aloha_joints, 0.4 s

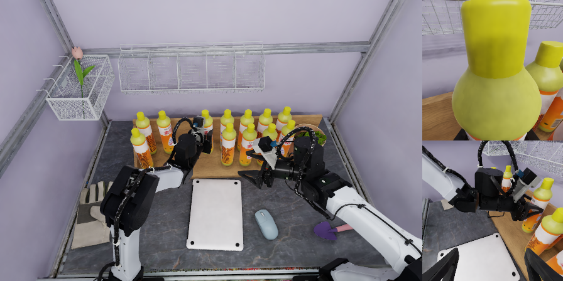R joints 24 70 53 -6 -41 -15, 296 -53 283, 38 88 -29, 92 -40 -1, 76. L joints -26 113 64 43 -5 -1, 520 70 187, 93 -35 -13, -35 -94 2, 45. Camera -118 55 898, 64 -1 -77, -1 -100 0
[-0.455, 1.980, 1.113, 0.746, -0.084, -0.012, 0.48, 0.421, 1.223, 0.933, -0.097, -0.710, -0.264, 0.81]

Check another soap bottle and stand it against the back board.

[-0.444, 2.123, 1.245, 0.739, -0.060, 0.018, 0.00, 0.423, 1.223, 0.931, -0.097, -0.704, -0.262, 0.81]
